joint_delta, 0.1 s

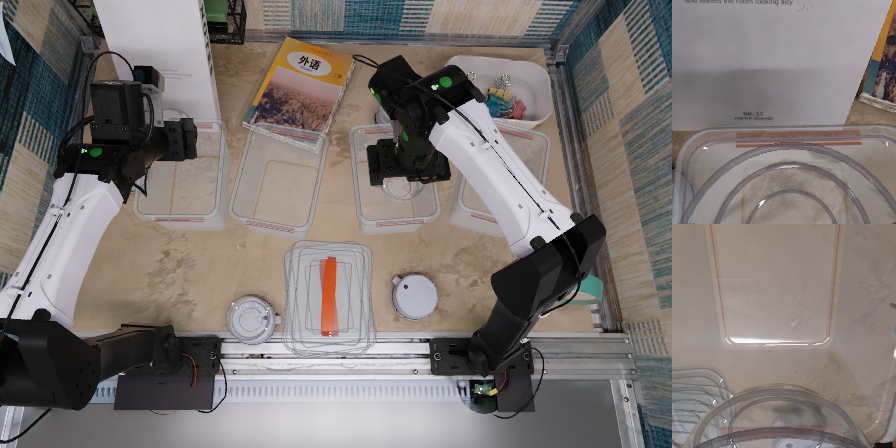R joints 31 108 108 -90 0 26, 300 -129 187, -1 0 -100, 9 -100 0, 79. L joints -3 79 64 -33 -1 -3, 386 286 189, 65 -1 -76, -1 -100 0, 78. Camera 1 3 877, 30 -2 -96, 0 -100 3

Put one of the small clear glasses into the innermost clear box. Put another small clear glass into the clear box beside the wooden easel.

R500500501499500500495 L489490479523489489494
